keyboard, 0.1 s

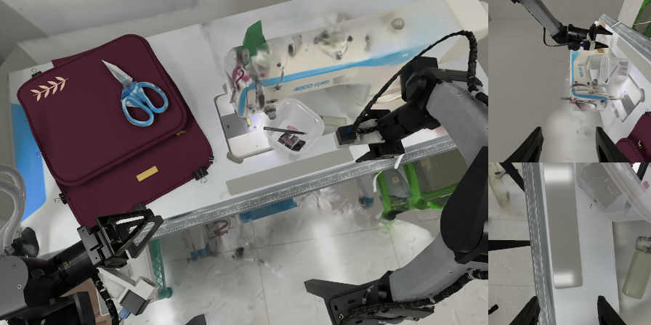R 247 702 261, -40 91 -6, -20 -2 98, 56. L -156 522 75, 84 1 54, 0 100 -2, 54. Camera 751, -1 95 31, 100 1 0

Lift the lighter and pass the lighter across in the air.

R> d2 w3 i1 e4 j1
